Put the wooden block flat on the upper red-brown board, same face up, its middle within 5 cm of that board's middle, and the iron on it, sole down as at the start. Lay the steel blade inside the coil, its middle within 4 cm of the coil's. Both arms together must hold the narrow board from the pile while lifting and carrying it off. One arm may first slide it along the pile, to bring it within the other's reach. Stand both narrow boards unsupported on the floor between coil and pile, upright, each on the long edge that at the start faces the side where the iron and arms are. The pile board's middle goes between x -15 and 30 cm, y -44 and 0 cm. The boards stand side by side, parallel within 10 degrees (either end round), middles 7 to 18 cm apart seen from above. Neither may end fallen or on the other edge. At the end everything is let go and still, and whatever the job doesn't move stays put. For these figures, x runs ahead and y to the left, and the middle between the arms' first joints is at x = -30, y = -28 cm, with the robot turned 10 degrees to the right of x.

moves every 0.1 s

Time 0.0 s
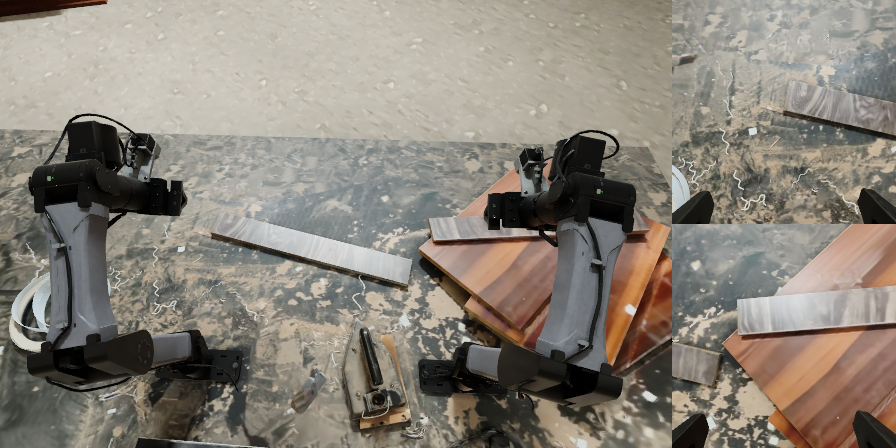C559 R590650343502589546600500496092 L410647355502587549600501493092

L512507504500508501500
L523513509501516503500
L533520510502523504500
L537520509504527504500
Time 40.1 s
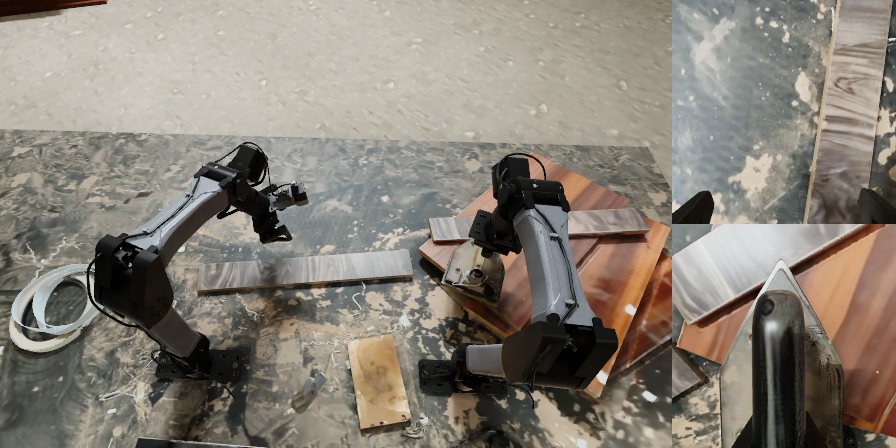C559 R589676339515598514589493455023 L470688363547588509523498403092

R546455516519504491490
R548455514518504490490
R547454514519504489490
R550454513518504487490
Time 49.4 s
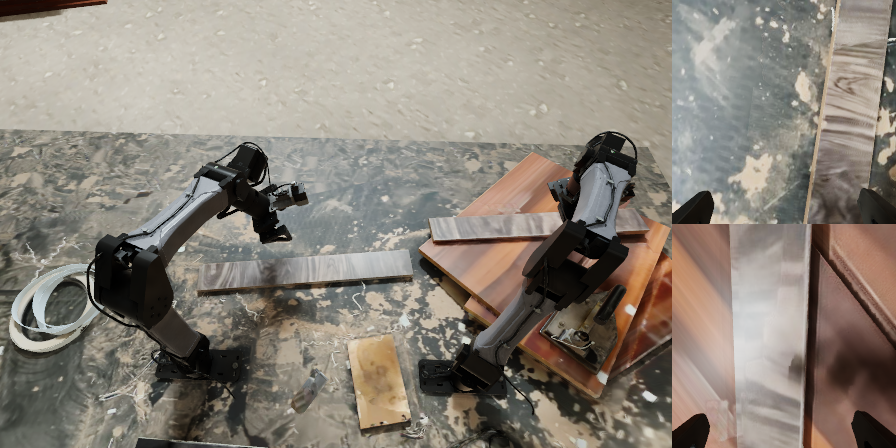C559 R647687367533594510505509401091 L470688363547588509523498403092

R501512520500503498500
R501512514500502497500
R501512511500501497500
R501514509
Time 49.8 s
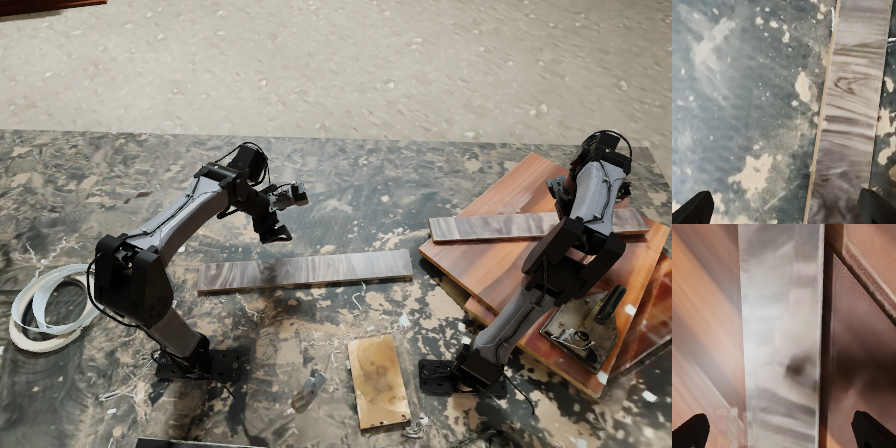C559 R647689370534593511503511401091 L470688363547588509523498403092

R499518506
R499518505
R499516505
R499513505
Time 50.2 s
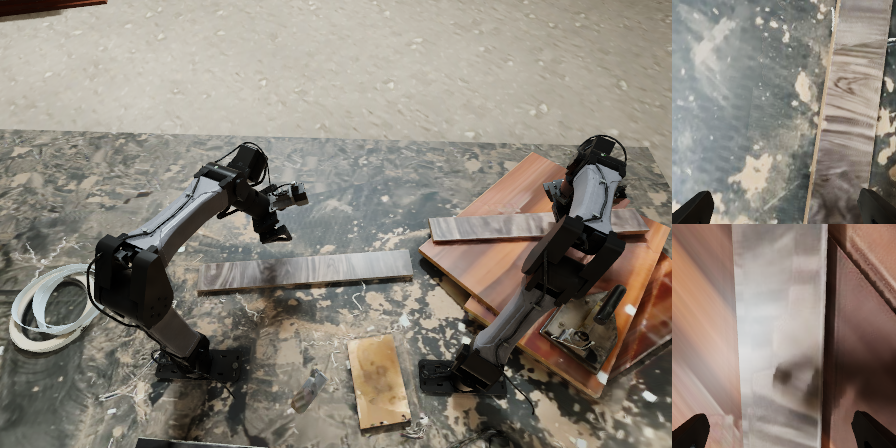C559 R647692370533594511503510401091 L470688363547588509523498403092

R499510505
R499507504
R499505504
R498506504
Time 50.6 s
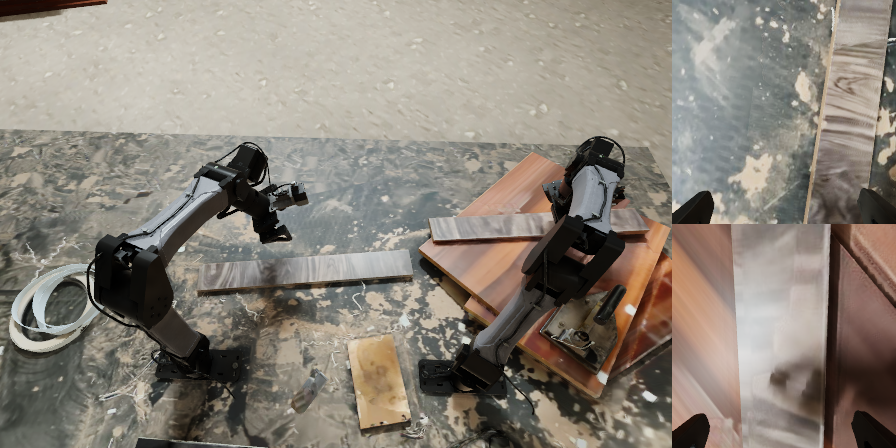C559 R648693370534593511503511401091 L470688363547588509523498403092

R498506503
R498506503
R498506503
R498505503
R498505503
R498505503
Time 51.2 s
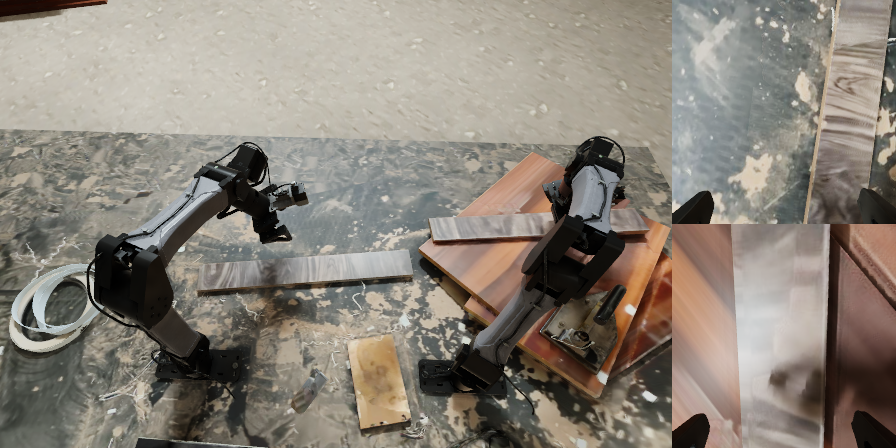C559 R648693370534593511503511401091 L470688363547588509523498403092

R497505503
R497505503
R497505503
R499506502
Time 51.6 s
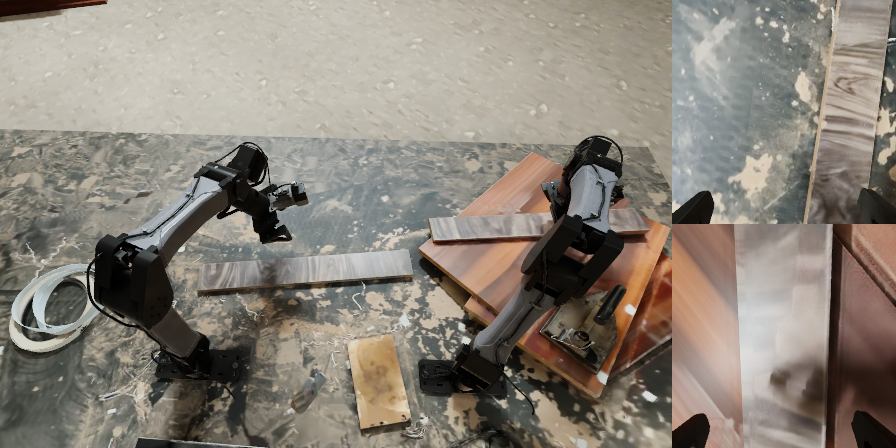C559 R647693371535593511503510401091 L470688363547588509523498403092

R499506501
R499506501
R501513504
R503520506498499500500
R502526504
R501531501
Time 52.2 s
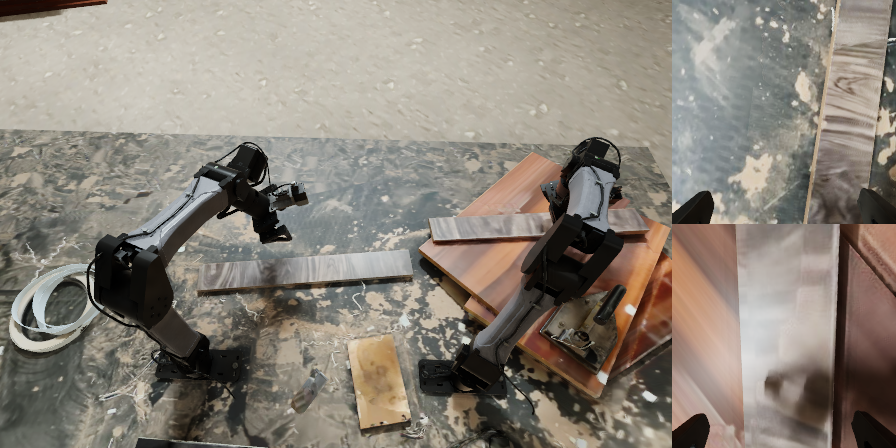C559 R648696371535593511503511401091 L470688363547588509523498403092

R500526499
R500520502
R501517505
R500515504
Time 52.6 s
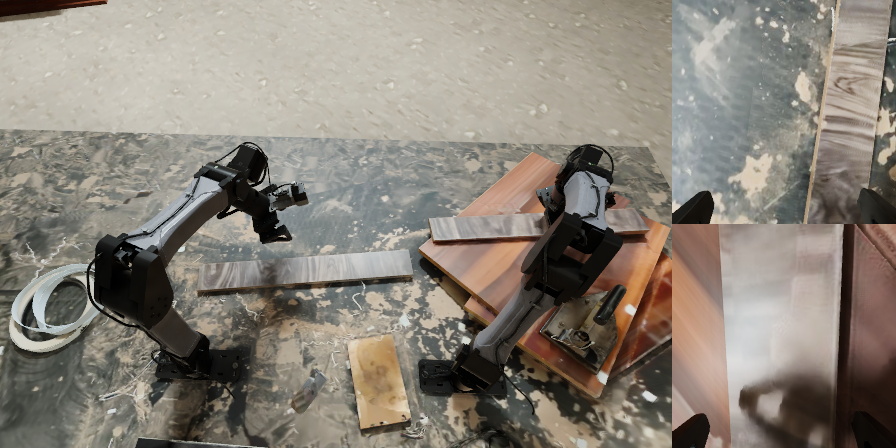C559 R647700371535593511503510401091 L470688363547588509523498403092

R499516503496499500500
R498516503492499500500
R499517503487500500500
R499514503484500500500
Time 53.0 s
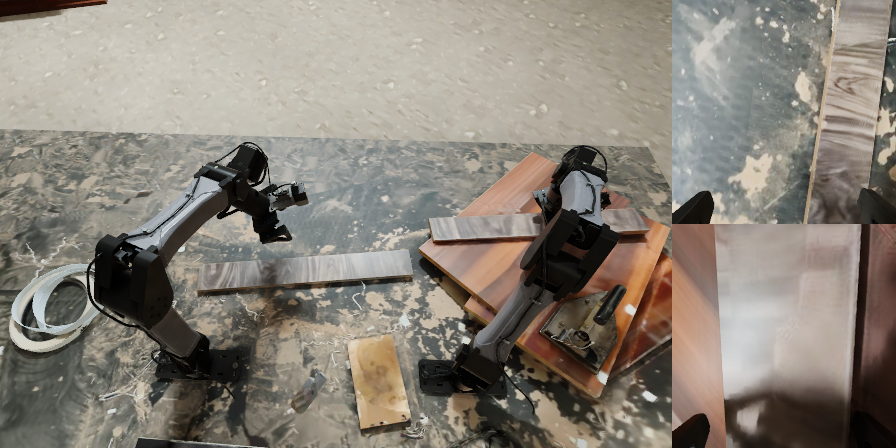C559 R648704373535593506504505400091 L470688363547588509523498403092

R499510501482501500500
R498509497480501500500
R497508494484501500500
R495507491487501501500
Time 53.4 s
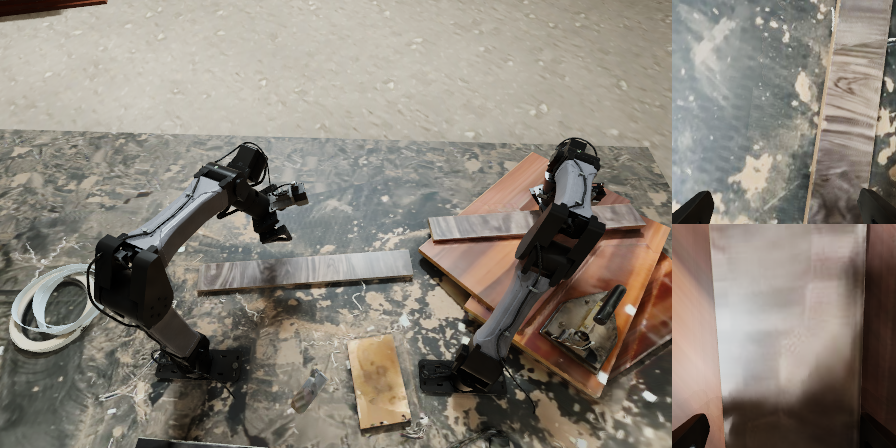C559 R649706375537593496503494400091 L470688363547588509523498403092

R494505488490501501500
R496502491493500501500
R496504493494500501500
R496504494495500501500
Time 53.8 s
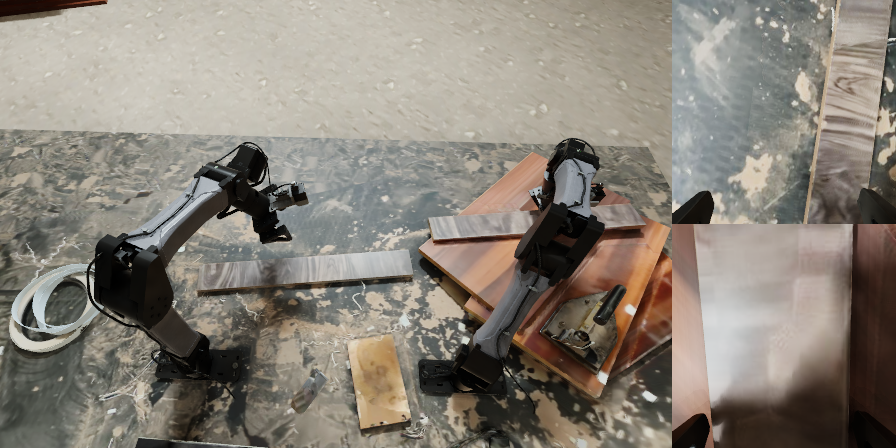C559 R649706374537593493503491400091 L470688363547588509523498403092

R496504494495500501500
R496504494495500501500
R496504495495500501500
R496504494495500501500
R496504495495500501500
R497504497496500501500
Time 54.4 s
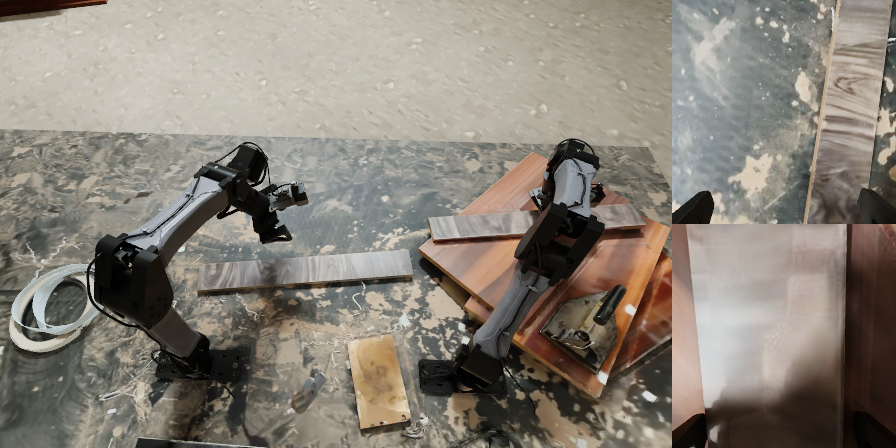C559 R649706373536593492503490401091 L470688363547588509523498403092

R497504497496500501500
R497504498497500501500
R497504498497500501500
R497504498497500501500
R497504498497500501500
R497504498497500501500
R497504499497499501500
R498504499497499501500
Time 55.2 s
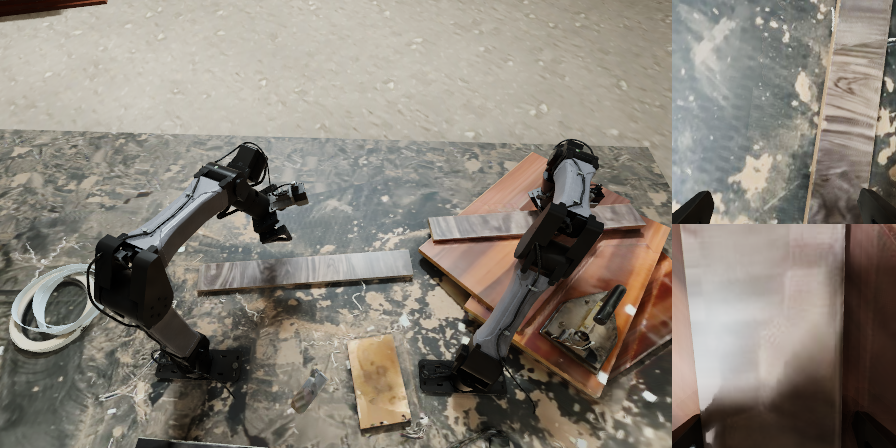C559 R648706373536593490503489401091 L470688363547588509523498403092

R499503499
hold
hold
hold
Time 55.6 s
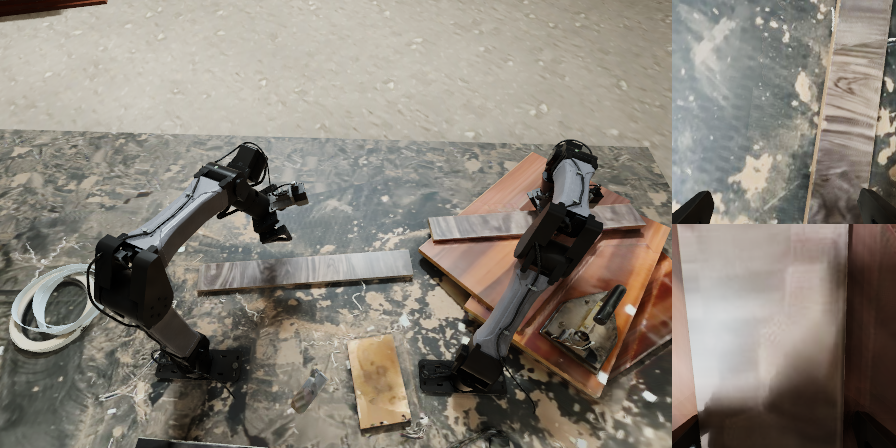C559 R648707373535593490503488401091 L470688363547588509523498403092

R500500499499500500465
R499500499499500500465
R499501498499500500479
R500501498499500500478
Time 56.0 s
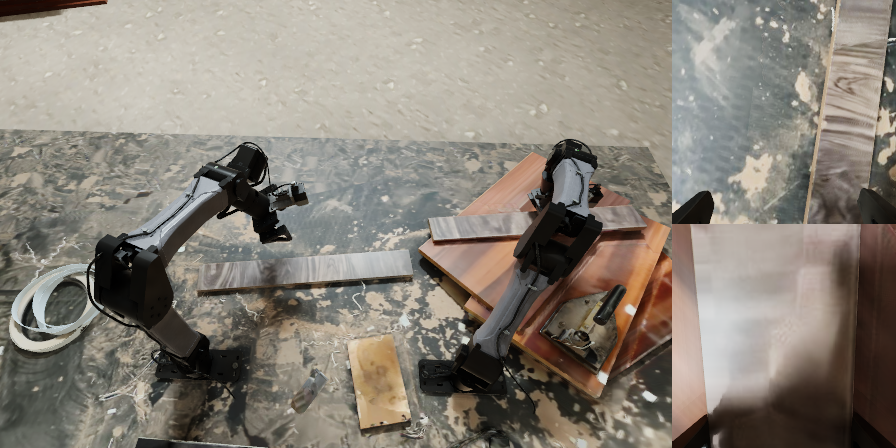C559 R648707373536593490503488401079 L470688363547588509523498403092

R500501498499500500478
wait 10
R495501498499500501490 L515500503501501499500
R491501497498499502490 L530500506501502498500
R486501497498499503490 L542500509502503497500
R486501496498499503490 L539501511502502497500
R481501496498499504490 L539503511503501497500
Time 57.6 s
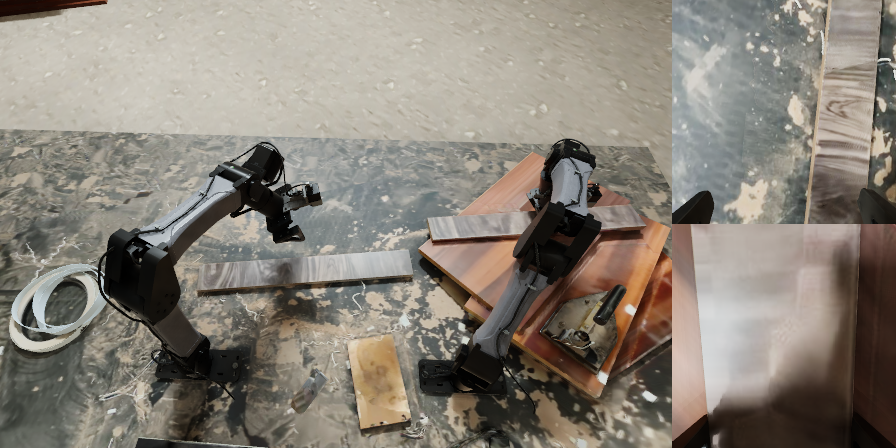C559 R647707374536593489503488401079 L479688363549587508519498402092

R477501494498498504490 L541503510503500497500
R474501493498498505490 L549503510504501496500
R470501492498498505490 L553504510504502496500
R467502492498498505490 L552505511504501497500
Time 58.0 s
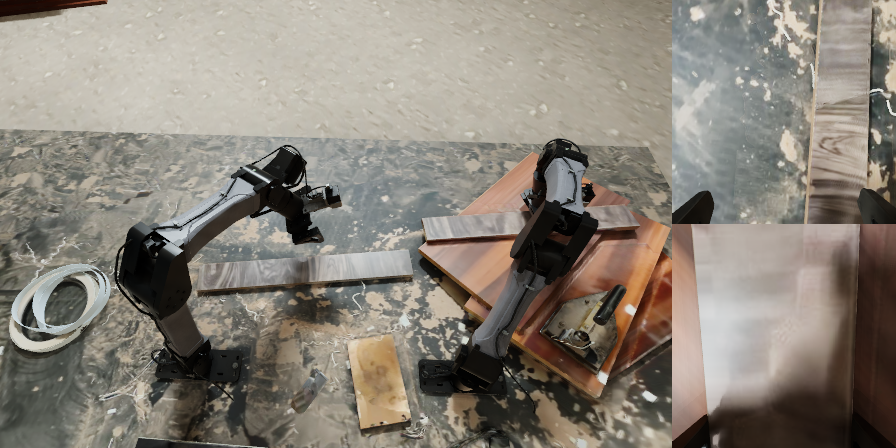C559 R643707374537592489503487401079 L492689363552585507515499401092

R466502491498498505490 L551504512505500497500
R464502490498498506490 L551504512505500496500
R463503490498499506490 L552505511505500496500
R464503489498499506490 L552505512505500496500
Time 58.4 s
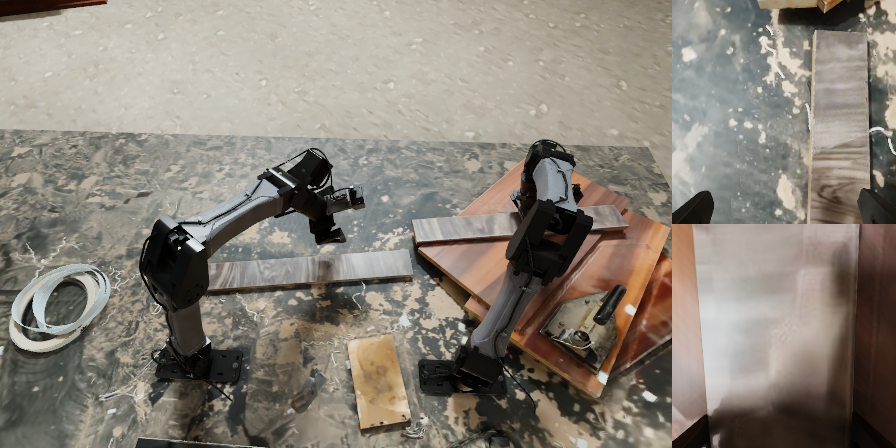C559 R636707373537592489504487401079 L505690363555583507512500401092

R463503489498499506490 L552505511505500496500
R462503488499499506490 L553505510505500496500
R463504488499499506490 L552506510505500496500
R462504487498499506490 L553506510505501496500
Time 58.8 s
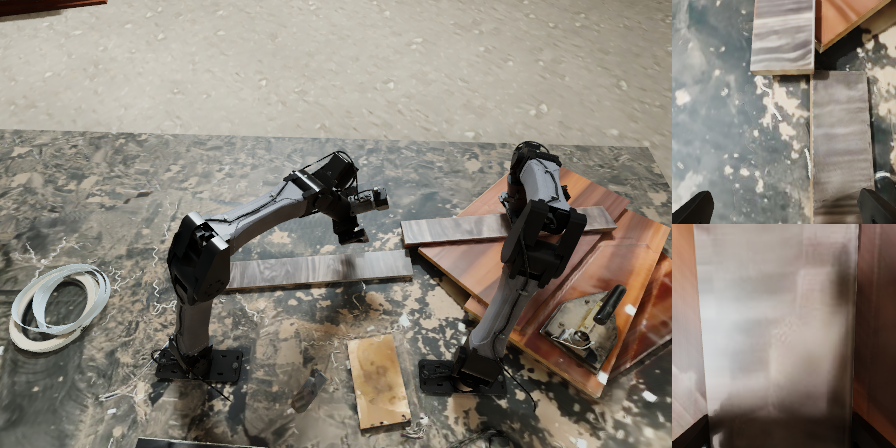C559 R627708372538592490505487401079 L521691364558581507509503400092

R463504488498499507490 L552507509505501496500
R463504487498499507490 L552507509505501496500
R460504486498499507490 L548510508505500496500
R458505486498499507490 L543512508504500497500
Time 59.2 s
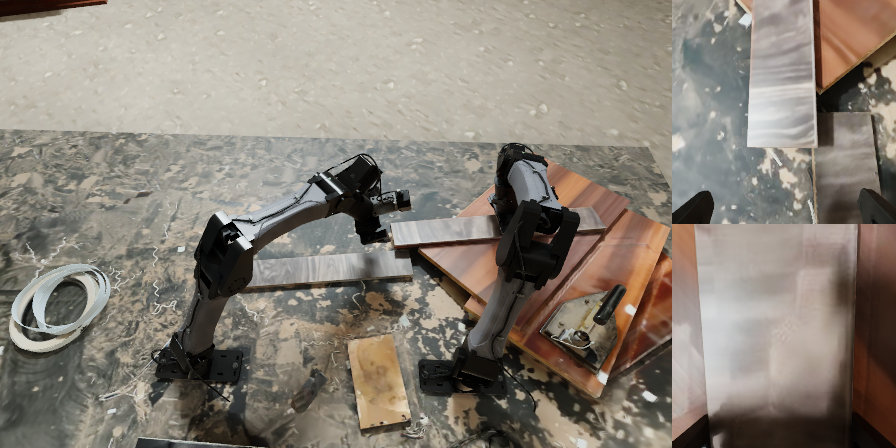C559 R620708371538592490505487401079 L535692364561579507505505400092

R462505487498499507490 L534513507504499498500
R466505487498500508490 L524517507503498498500
R470505487498500508490 L515519505503498499500
R472504487498500508490 L512520504503498499500
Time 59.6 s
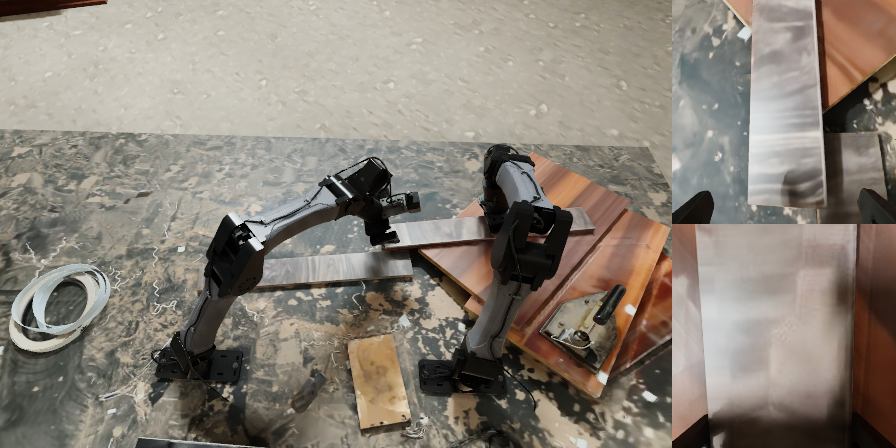C559 R613708371539592491506487401079 L540694365563577508505507400092

R473504487498500508490 L510524502
R477504488498500508490 L507524500
R480504489498500508490 L507520500
R485504490498501508490 L507516501
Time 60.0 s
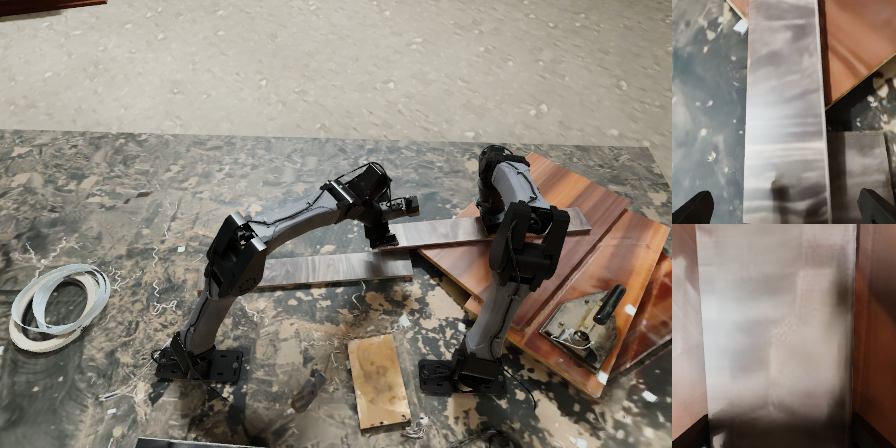C559 R611708371539591491506487401079 L540698365562578508505506400092

R488504490498501507490 L507512502
R491504491499501505490 L507510502
R493504492499501504490 L507511501
R493504492499501504490 L507511501
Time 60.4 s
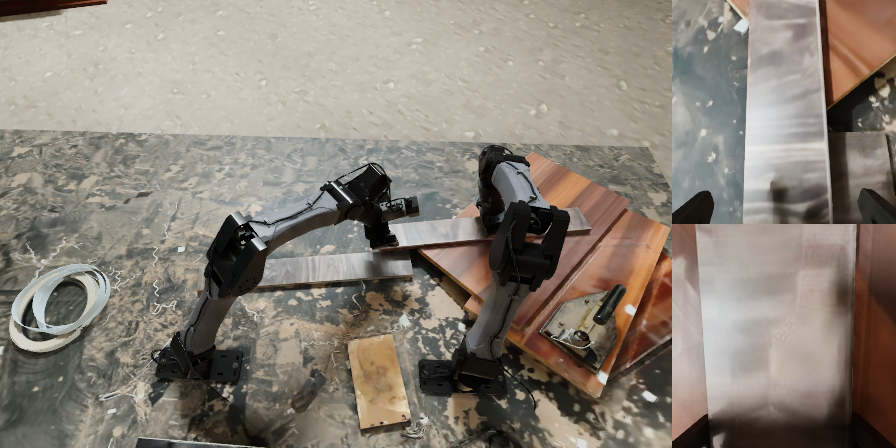C559 R611708371539591491506487401079 L540698365563577509505507400092

R493504492499501504490 L507510501
R493504492499501504490 L507510501
R493504492499501504490 L507510501
R493504492499501504490 L507510501
R493504493499501504490 L506510501
R494504493499501504490 L507510501
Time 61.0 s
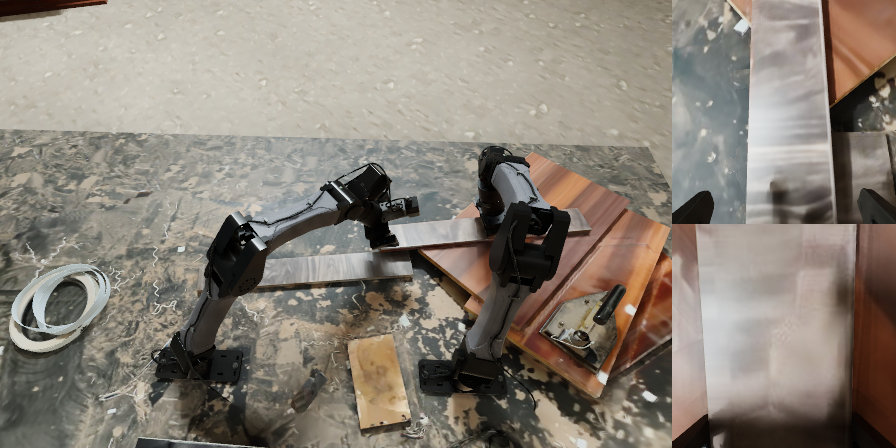C559 R611708370539591491506487401079 L540698365563577509505507400092

R494504495499501504490 L507510501
R494505495499501504490 L507510501
R494504495499501504490 L507510501
R494504495499501504490 L507510501
R494505495499501504490 L506510501
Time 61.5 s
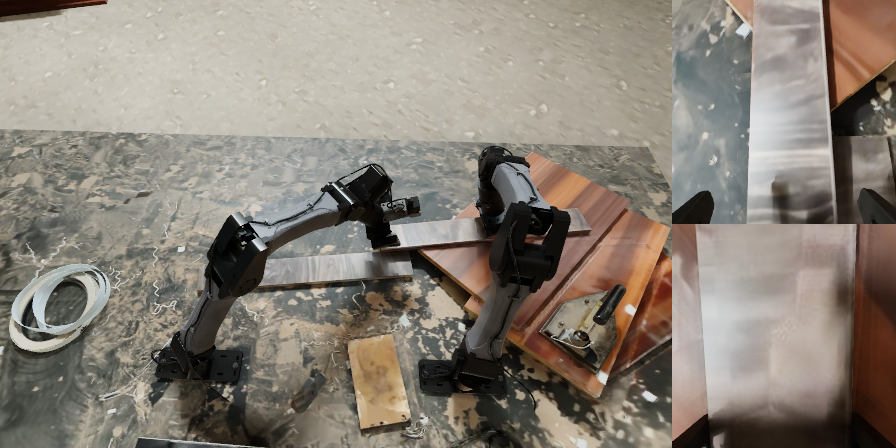C559 R611708370539591491506487401079 L541698365563577510506508401092

R494505495499501504490 L503511501
R495504495499501504490 L500510501
R494505495499501504490 L499507502
R494505495499501504490 L500505502
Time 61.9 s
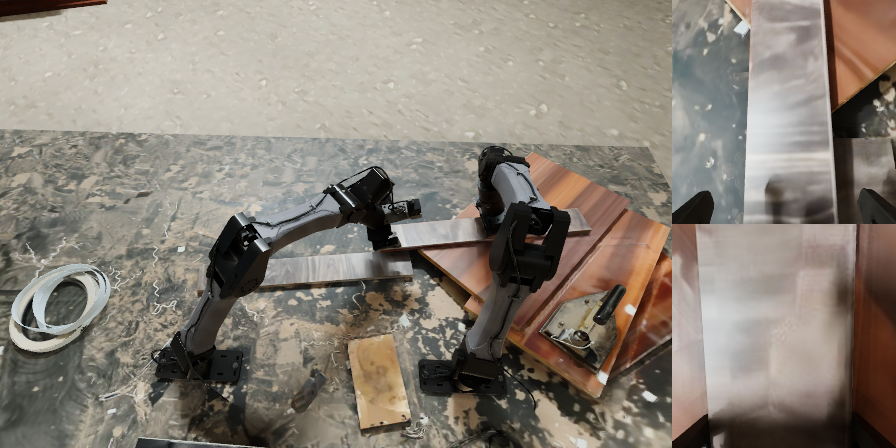C559 R611708370539591491506487401079 L542699365563577510506508401092

R494504495499501504490 L500504501
R494505495499501504490 L500504501
R494505495499501504490 L500505501
R494504495499501504490 L500504501
R494504495499501504490 L500505501
R494505495499501504490 L500505501
R494504495499501504490 L500505501
R495504495499501504490 L500505501
R494505495499501504490 L500505501
R494505495499501504490 L505510501
R494504495499501504490 L509516501
R494504495499501504490 L509521500
R494504495499501504490 L507521499
R494505495499501504490 L504512501
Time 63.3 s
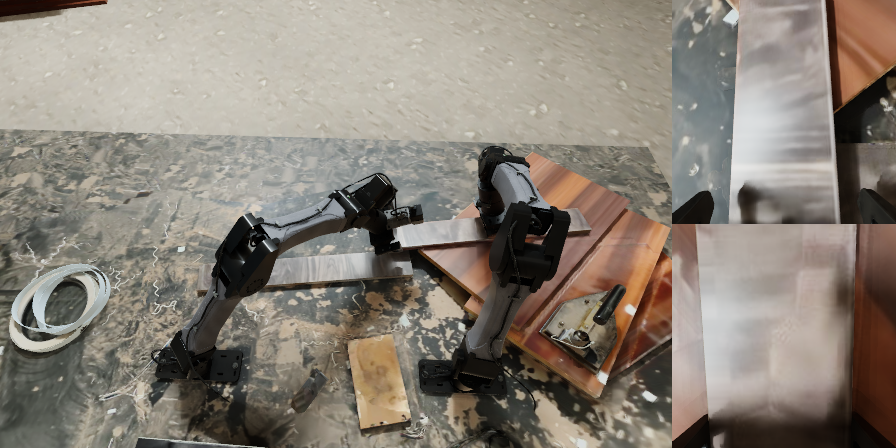C559 R611708370539591491506487401079 L543705364562578510506508400092

R495504495499501504490 L501510505
R494504495499501504490 L500510508
R494505495499501504490 L499510508
R494505495499501504490 L497512508497499500500
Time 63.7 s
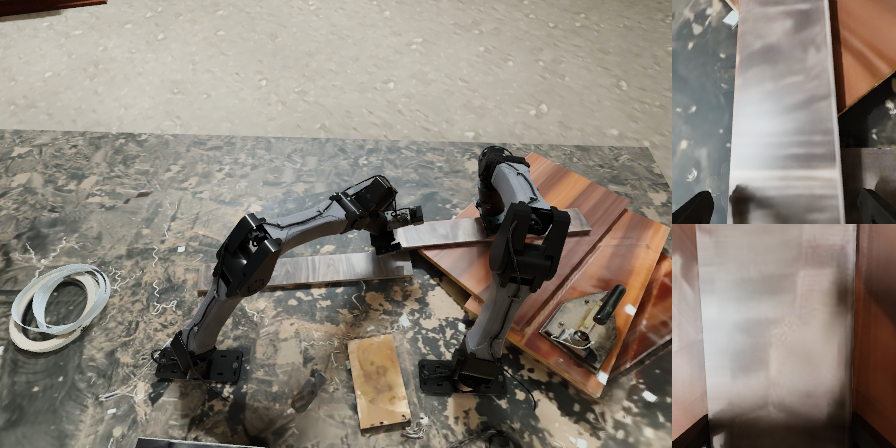C559 R611708370539591491506487401079 L544707364563577510506508401092

R494504495499501504490 L497513507495499500500
R494504495499501504490 L497510506495499500500
R494505495499501504490 L498507507490500499500
R494505495499501504490 L499503507486501497500
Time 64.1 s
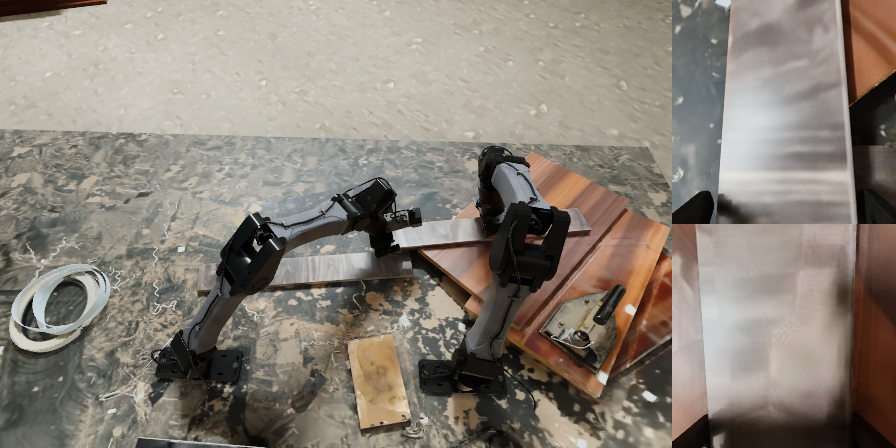C559 R611708370539591491506487401079 L544711365561578509507506400092

R494504495499501504490 L500501506483501497500
R494505495499501504490 L497504503480501498500
R494504495499501504490 L495503500484501499500
R494505494499501504490 L494500500488501500500
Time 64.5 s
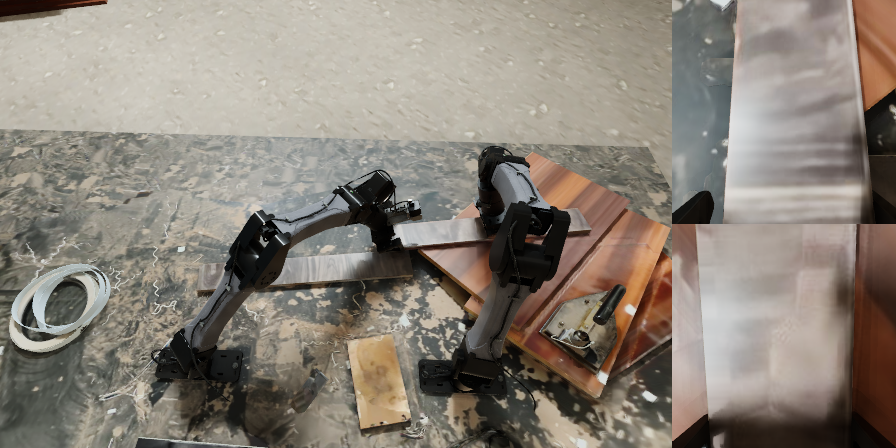C559 R611708370539591491506487401079 L546712367564577498506492401092

R494504495499501504490 L494498500493500500500
R494504495499501504490 L495497500494500500500
R494505495499501504490 L495498500495500500500
R495505495499501504490 L495498500495500500500
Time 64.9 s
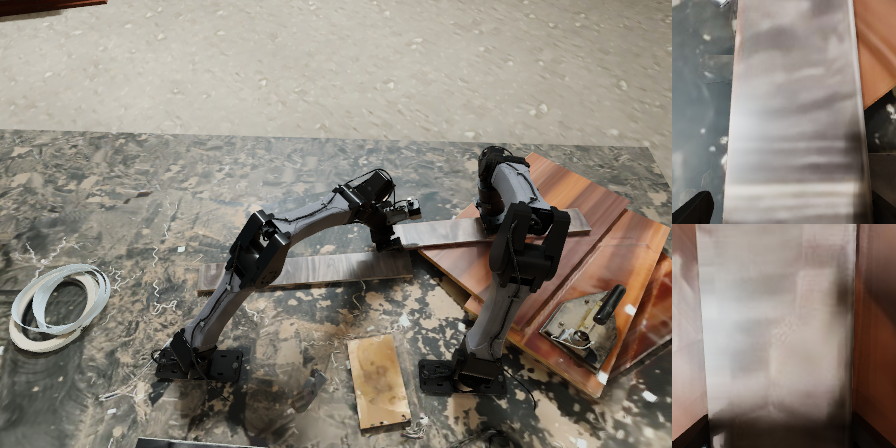C559 R611708370539591491506487401079 L545712367564577496507489401092

R495505495499501504490 L495498500496500500500
R494504495499501504490 L495498500496501500500
R494504495499501504490 L495499501496501500500
R494505495499501504490 L495498501496501500500
R495505495499501504490 L495498500496501500500
R495504495499501504490 L495498501496501500500
R494504495499501504490 L495498501496501500500
R494505495499501504490 L492498500494501500500
R494505495499501504490 L490497500492501500500
R494505495499501504490 L491497502492501500500
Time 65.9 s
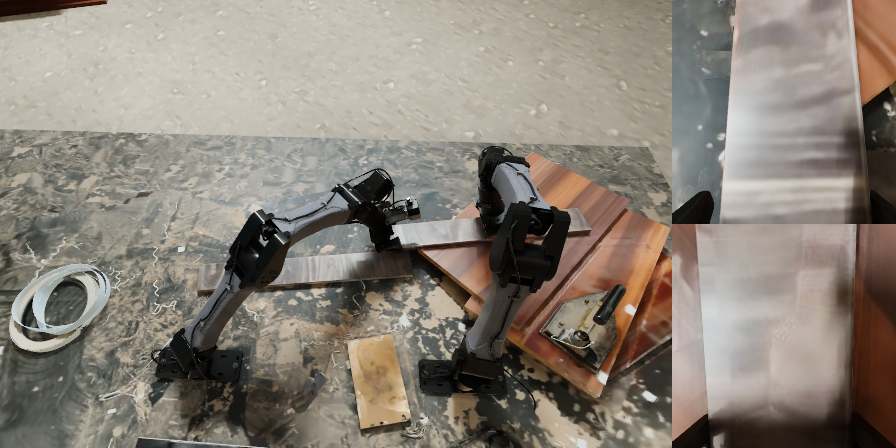C559 R611708370539591491506487401079 L544712366564577494507487401092

R494504495499501504490 L493496504493501500500
R494504495499501504490 L497498502497501500500
R495505495499501504490 L500500500500500500500
R494505495499501504490 L499500500500500500464
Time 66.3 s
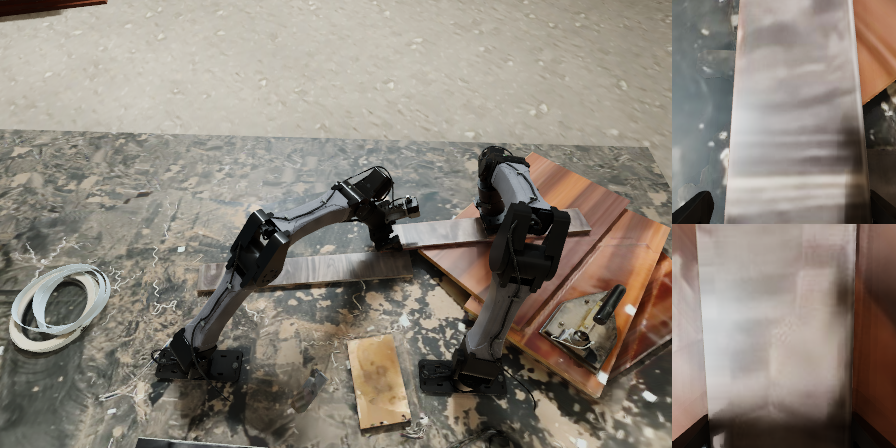C559 R611708370539591491506487401079 L544712367564577493506485401092

R495505495499501504490 L498500501500500500464
R494505494498501504490 L497499506502499500478
R494505494498501504490 L497499506502499500478
R494505495498501504490 L497499506502499500478
R494505494498501504490 L497499506
R494505494498501504490 L497499506
R494505494498501504490 L497499506
R494505494498501504490 L498499505
R494505494498501504490 L498499505
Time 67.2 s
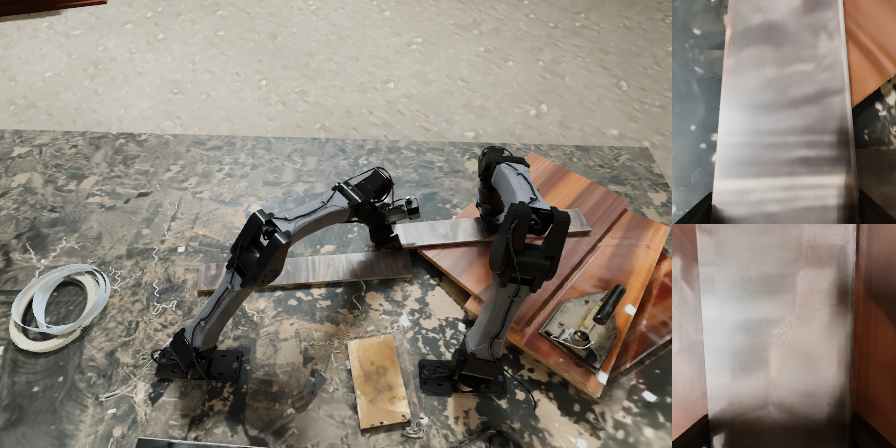C559 R611708370540591491506488401079 L545712366564576491505484402079

R494504495498501504490 L498499504
R494504495498501504490 L498499504
R495504495498501504490 L498499504
R495504495498501504490 L498498504
R495504495498500504490 L498498504
R495504495498500504490 L498498503
R495504495498501504490 L498498503
R495504495498501504490 L498498504
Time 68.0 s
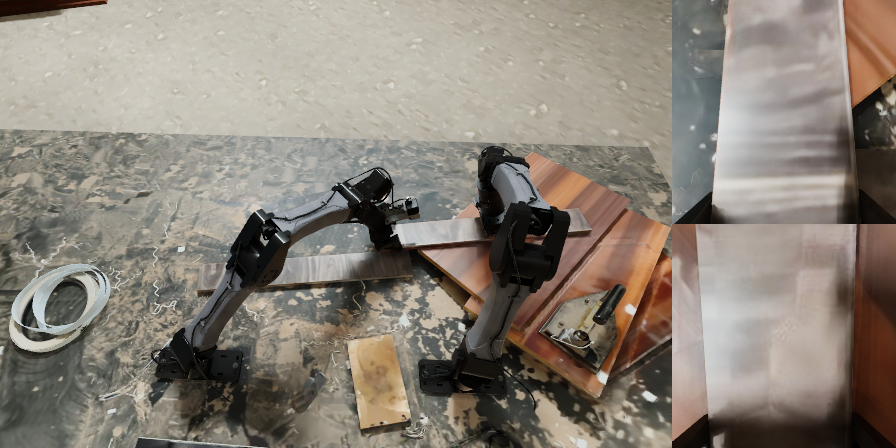C559 R611708370540591491506488401079 L545712366564576491505484401079

R495504495498500504490 L498498504
R495504495498500504490 L498498503
R495492497503500504490 L498485505506499501490
R496480499507499505490 L498472506510498501490
R495470501512498505490 L497459506514497501490
R494460504515497505490 L497448507517496501490
R486454509518496504490 L492442510520496500490
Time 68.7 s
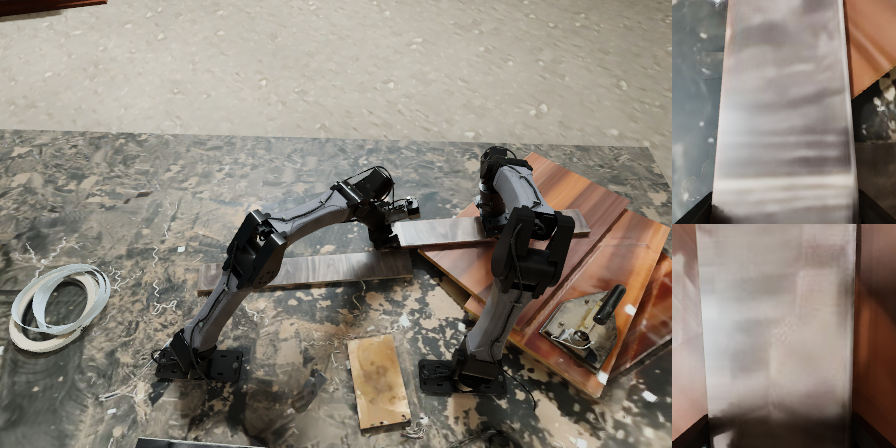C559 R610707369538592496506493400079 L543710365562578494505489401079

R481450514520496504490 L488439513521495499490
R471453517521496503490 L478443516522496499490
R463458521522497503490 L470449519523496498490
R471465519519498502490 L478458519520498497490
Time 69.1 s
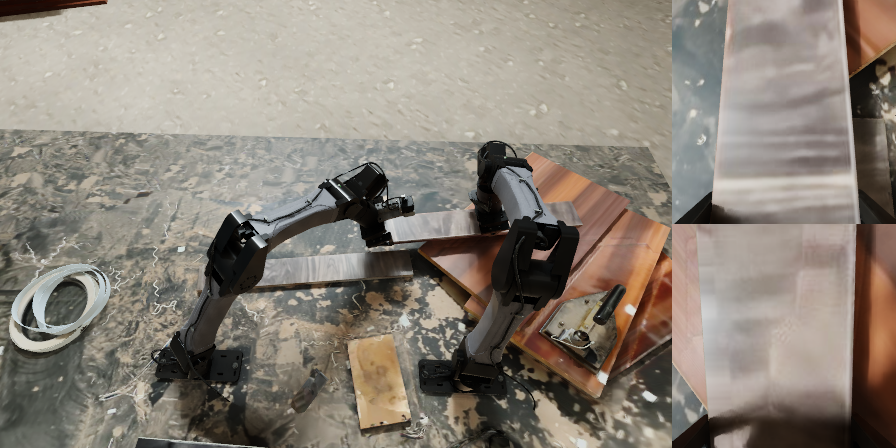C559 R601700371533594508509505401079 L535700365559581506509501400079

R469468522519499502490 L476462521520498497490
R468467524521499501490 L475463523521499496490
R469467521520499501490 L476464521520499496490
R465464523522500501490 L472461522522500496490
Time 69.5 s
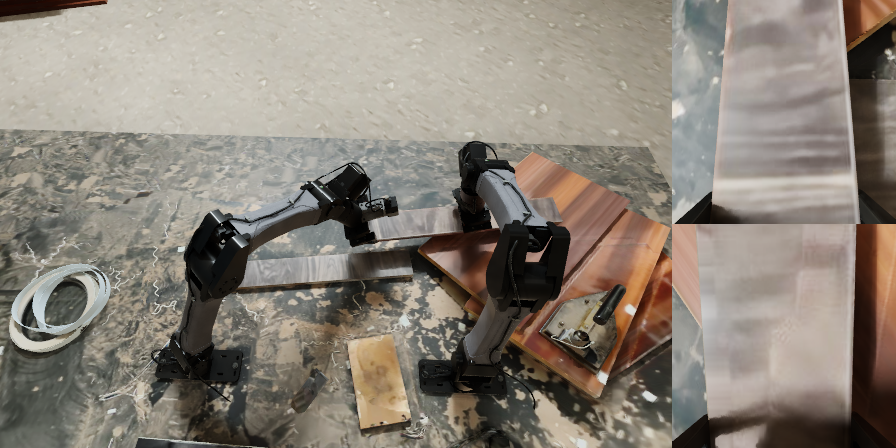C559 R591700374531594516511513401079 L525699367556581514511509401079

R464461526523500501490 L471460524524500496490
R468462525522500501490 L476461522522500496490
R466461526523500501490 L474460523523500496490
R465461526524500502490 L473460523524501496490
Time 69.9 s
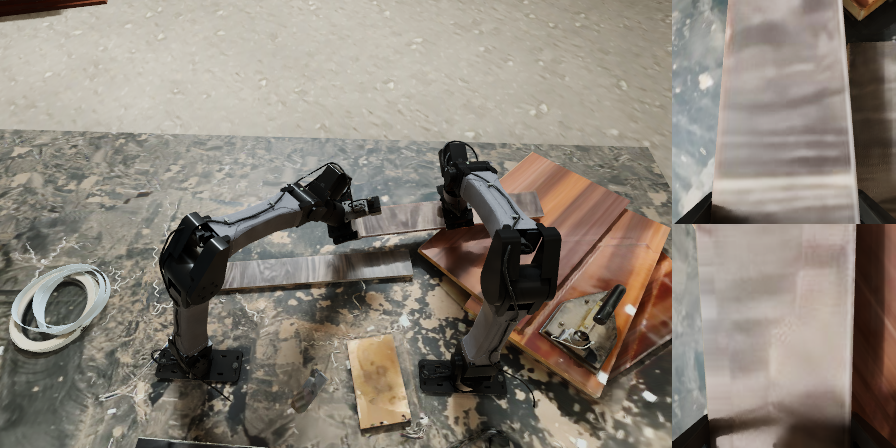C559 R580699377529593525512522403079 L514698369555581522512518402079

R469461524522500501490 L477461521522501496490
R466460527524500502490 L475459523524501497490
R465458529525501502490 L474459524525501496490
R469458527524501502490 L477460522524501496490
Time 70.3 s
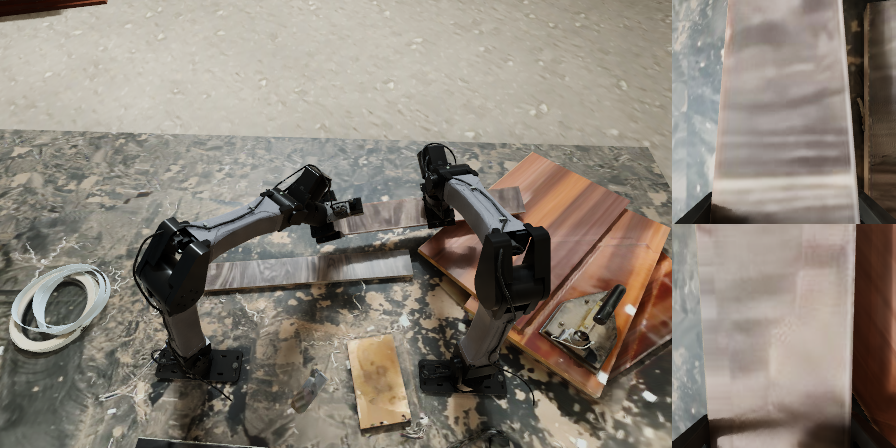C559 R568699380526590534513531406079 L502697370553579530513527405079

R465458528525501503490 L475459522525502497490
R464458530526501503490 L474459523526502498490
R469459528525501503490 L479460521524502497490
R465460529526501504490 L476460521526502498490
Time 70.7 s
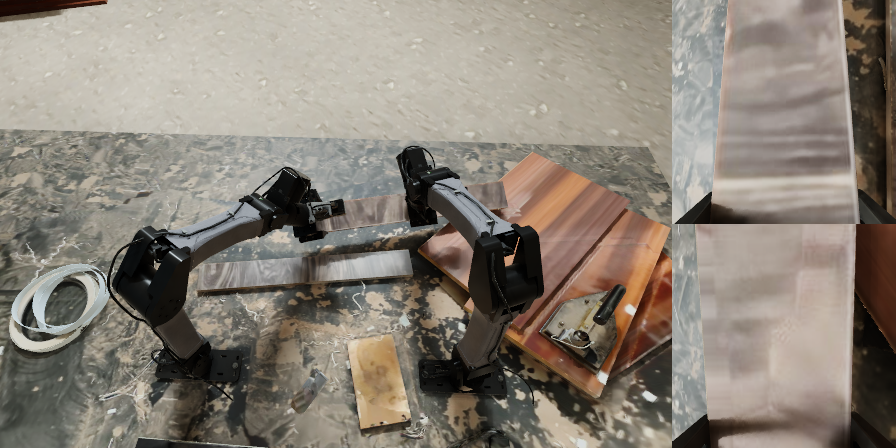C559 R558698383524587543514540410079 L492696372551577538514537408079

R462462530527501505490 L474462521527502499490
R468462528525501504490 L480463519525502498490
R464463529527501506490 L477463519527502499490
R461464531529500506490 L475464519528502500490
